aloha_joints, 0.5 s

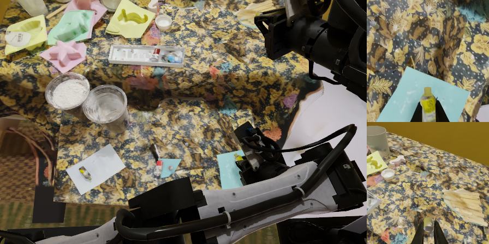R joints 22 82 62 -5 -1 -6, 419 -133 249, 83 37 -41, 44 -89 9, 11. L joints -77 151 138 -89 -30 -111, 184 -118 35, 46 28 -84, 52 -86 0, 13. Camera 71 40 562, 39 -3 -92, -3 -100 2
[-1.349, 2.629, 2.402, -1.550, -0.524, -1.939, 0.14, 0.383, 1.427, 1.081, -0.086, -0.024, -0.108, 0.12]

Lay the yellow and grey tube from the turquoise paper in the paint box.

[-1.210, 2.328, 2.078, -1.322, -0.334, -1.419, 0.10, 0.383, 1.427, 1.081, -0.086, -0.024, -0.108, 0.06]
